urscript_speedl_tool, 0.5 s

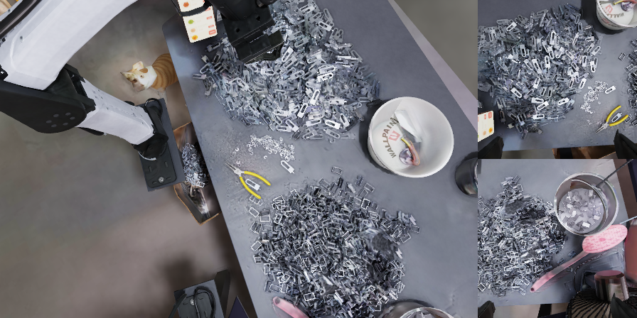R 205 443 -220, 42 90 14, 28 1 -96, 92. L 39 434 300, 45 89 12, 28 -1 -96, 92. Camera 750, 0 98 20, 100 0 0

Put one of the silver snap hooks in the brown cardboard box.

speedl(in_tool([0.000, 0.000, 0.000, 0.00, 0.00, 0.00]), a=5) # right
rq_move(0) # right
speedl(in_tool([-0.029, 0.110, 0.118, -0.14, -0.25, 0.61]), a=5) # left
rq_move(173) # left
